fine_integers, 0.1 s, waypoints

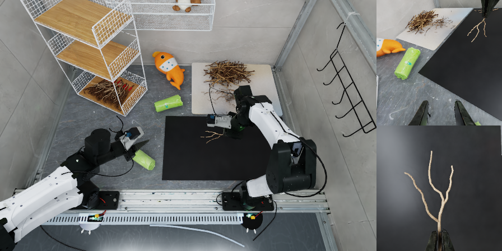R 252 -222 111, 8 28 -96, 99 -16 4, 4. L 202 106 157, 59 -71 -38, -80 -54 -24, 31. Camera -173 -47 891, 51 -2 -86, 0 -100 3
25183,-22180,11130,-22452,-19266,-3732,416,20245,10598,15697,19859,-12733,15134,3079

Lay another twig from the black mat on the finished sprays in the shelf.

28147,-13762,13043,-17190,-21865,-4926,0,20657,11653,14688,20731,-12259,15050,3156
